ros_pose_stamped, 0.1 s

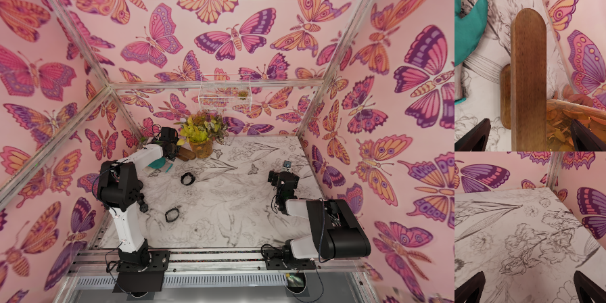R 369 -347 99, 86 -32 -40, -31 -95 8, 95. L 539 260 112, 63 11 -77, 73 -42 54, 87. Camera -53 -51 798, 64 0 -77, -1 -100 -1
right_pose: {position: {x: 0.3687, y: -0.3469, z: 0.0989}, orientation: {x: 0.829, y: -0.111, z: 0.535, w: 0.121}}
right_gripper: {position: 0.0954}
left_pose: {position: {x: 0.5390, y: 0.2602, z: 0.1120}, orientation: {x: 0.784, y: 0.518, z: 0.313, w: 0.139}}
left_gripper: {position: 0.0871}

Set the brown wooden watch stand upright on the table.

left_pose: {position: {x: 0.5529, y: 0.2610, z: 0.0988}, orientation: {x: 0.781, y: 0.521, z: 0.314, w: 0.139}}
left_gripper: {position: 0.0856}
